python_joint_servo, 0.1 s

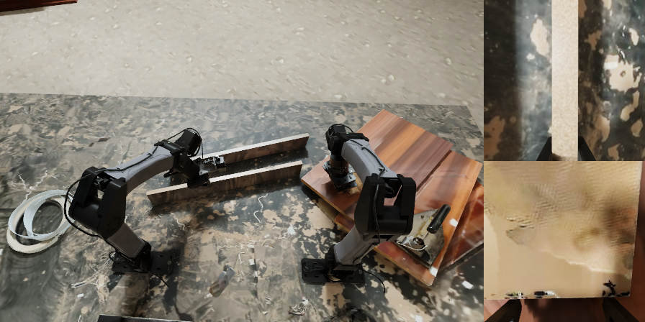R joints 1 98 70 -65 18 73, 289 -357 76, -5 -30 -95, -95 -29 14, 72. L joints -25 95 62 -45 23 46, 274 123 66, 1 -43 -90, -96 -27 12, 18. Camera -116 -23 897, 51 2 -86, 4 -100 0
right.servo_j([0.019, 1.705, 1.226, -1.136, 0.318, 1.281])
right.gripper.move(0.072)
left.servo_j([-0.428, 1.660, 1.090, -0.785, 0.408, 0.805])
left.gripper.move(0.018)

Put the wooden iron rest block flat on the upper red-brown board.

right.servo_j([-0.089, 1.814, 1.351, -1.113, 0.336, 1.166])
right.gripper.move(0.071)
left.servo_j([-0.436, 1.636, 1.134, -0.795, 0.407, 0.805])
left.gripper.move(0.000)
